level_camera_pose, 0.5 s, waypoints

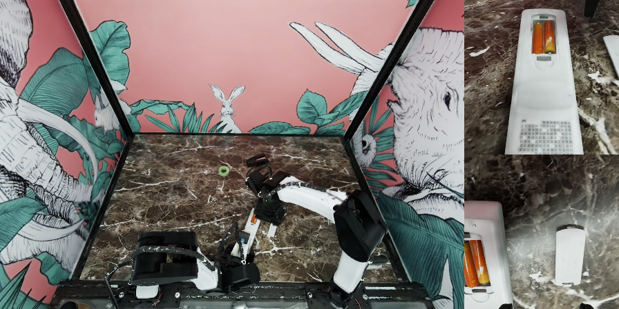R 143 823 364, 5 100 -2, 92 -5 -39, 39. L 56 874 289, 34 50 80, 92 -2 -39, 48. Camera 889, 1 77 64, 100 -1 0
R536706341505600498592495461039 L514719322534550580592498461048

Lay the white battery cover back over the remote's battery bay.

R539706337500600499592499461040 L514719322534550580592498462034
